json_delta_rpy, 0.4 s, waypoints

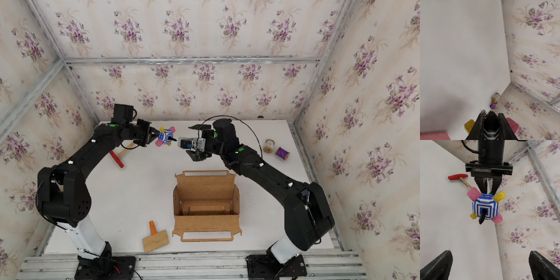R 378 7 274, 53 77 -35, 66 -12 74, 86. L 472 161 208, 56 -51 -66, 64 -25 73, 16. Camera -141 -57 885, 65 -1 -76, -1 -100 1

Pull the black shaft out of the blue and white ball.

{"right": {"position": {"x": 10.7, "y": 0.8, "z": 8.0}, "rotation": {"roll": 0.1, "pitch": -1.9, "yaw": -2.0}}, "left": {"position": {"x": -10.0, "y": -55.6, "z": 37.0}, "rotation": {"roll": -10.9, "pitch": 1.3, "yaw": -4.8}, "grip": 0.00}}
